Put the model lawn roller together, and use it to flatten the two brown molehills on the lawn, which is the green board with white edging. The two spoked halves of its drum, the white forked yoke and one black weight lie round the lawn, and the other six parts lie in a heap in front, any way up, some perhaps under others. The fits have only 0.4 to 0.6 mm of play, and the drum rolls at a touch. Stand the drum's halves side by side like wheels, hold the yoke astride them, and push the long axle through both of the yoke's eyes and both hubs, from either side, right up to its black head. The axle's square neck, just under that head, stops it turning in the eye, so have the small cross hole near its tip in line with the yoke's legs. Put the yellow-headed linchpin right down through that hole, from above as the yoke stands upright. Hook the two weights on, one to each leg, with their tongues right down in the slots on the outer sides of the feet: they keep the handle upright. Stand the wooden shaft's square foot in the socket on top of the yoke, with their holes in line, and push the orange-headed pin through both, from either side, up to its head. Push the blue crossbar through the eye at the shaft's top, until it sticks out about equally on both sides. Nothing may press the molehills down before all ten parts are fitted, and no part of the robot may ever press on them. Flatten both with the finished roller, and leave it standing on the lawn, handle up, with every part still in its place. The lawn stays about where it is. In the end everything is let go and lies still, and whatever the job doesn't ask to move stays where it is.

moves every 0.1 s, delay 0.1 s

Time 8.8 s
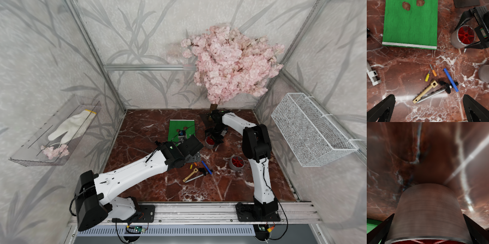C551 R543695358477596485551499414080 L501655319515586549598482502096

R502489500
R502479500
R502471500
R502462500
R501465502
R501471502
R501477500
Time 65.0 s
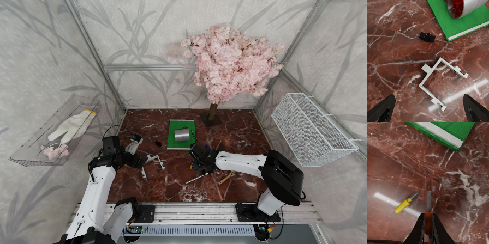C551 R518692321485593534589498546009 L437664322523582552591500459096

R491489508503501504492
R495494505502501503492
R497497503
R498498502
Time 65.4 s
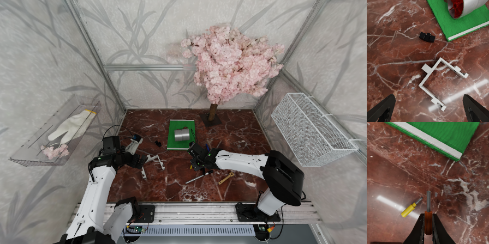C551 R516690323482592536589499545009 L437664322523582552591500459096

hold
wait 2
R506494502500502500492
R512488504500504500492
R533491509500515500492
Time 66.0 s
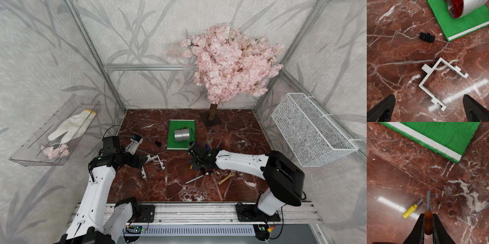C551 R516687324481591537590501543009 L437664322523582552591500459096

R553499513499526499492
R571511514498533497492
R581521511496535495492
R582523509496535495492
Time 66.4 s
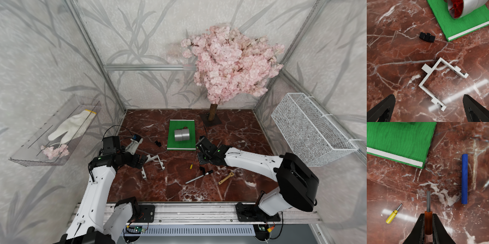C551 R536686331493590543599502512009 L437664322523582552591500459096

R581521509497536496492
R568522507497532497492
R556524505498527498492
R534527500498516498492
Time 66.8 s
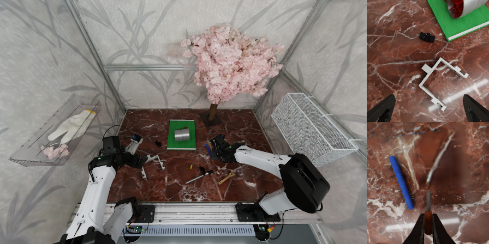C551 R556690336508590542598502479009 L437664322523582552591500459096

R520529496498508498492
R509528494497503497492
R507527494496501497492
R506521493496500497492
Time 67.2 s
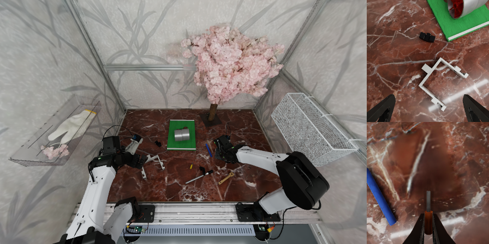C551 R558694336509590542597502475009 L437664322523582552591500459096

R507517492496500497492
R507516491496500497492
R507516490495500496492
R507516489495500496492
